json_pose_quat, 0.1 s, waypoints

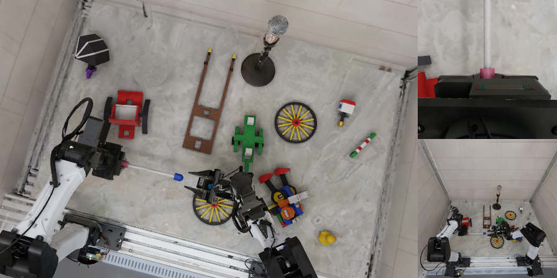R 234 41 92, 0 96 -27, -100 0 1, 40. L 233 257 90, 1 -26 -96, -100 -1 -1, 20. Camera 236 -15 1139, 13 3 -99, 24 -97 0
{"right": {"position": [0.234, 0.041, 0.092], "rotation": [0.426, -0.562, 0.567, 0.427], "gripper": 0.040}, "left": {"position": [0.233, 0.257, 0.090], "rotation": [0.090, 0.704, -0.698, 0.099], "gripper": 0.020}}

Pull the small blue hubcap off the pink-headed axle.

{"right": {"position": [0.234, 0.053, 0.089], "rotation": [0.426, -0.562, 0.565, 0.428]}, "left": {"rotation": [0.087, 0.704, -0.698, 0.097], "gripper": 0.006}}
